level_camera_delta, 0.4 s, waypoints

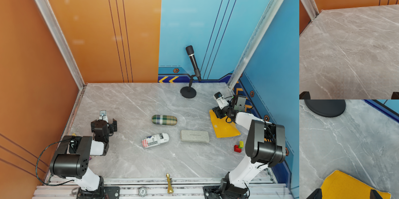R 425 783 603, -9 66 75, 88 -30 37, 59. L -274 807 521, -20 39 90, 98 14 16, 93. Camera 873, 0 76 65, 100 0 0

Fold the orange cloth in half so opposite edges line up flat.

R515518515467457476483
